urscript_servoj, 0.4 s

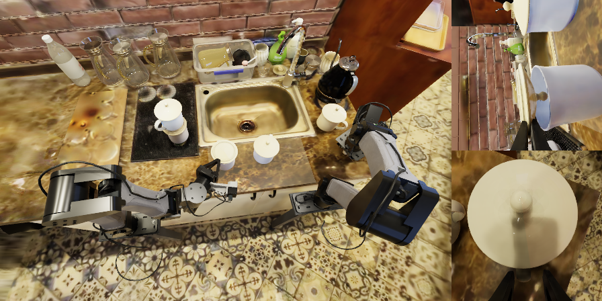R joints -31 57 32 -41 18 33, 162 -503 86, 17 -46 -87, -93 -37 2, 33. L joints -85 96 22 56 -48 75, 160 14 116, 80 -57 -20, -16 11 -98, 5. Camera -119 16 761, 45 -5 -89, -13 -99 -1
servoj([-0.5464, 0.9873, 0.5627, -0.7211, 0.3209, 0.5772]) # right
rq_move(163) # right
servoj([-1.4862, 1.6799, 0.3859, 0.9854, -0.8391, 1.3137]) # left
rq_move(241) # left

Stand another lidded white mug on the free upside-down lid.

servoj([-0.5843, 1.0680, 0.5056, -0.5818, 0.2708, 0.5302]) # right
rq_move(159) # right
servoj([-1.4883, 1.7840, 0.3725, 1.1239, -0.8532, 1.3205]) # left
rq_move(255) # left
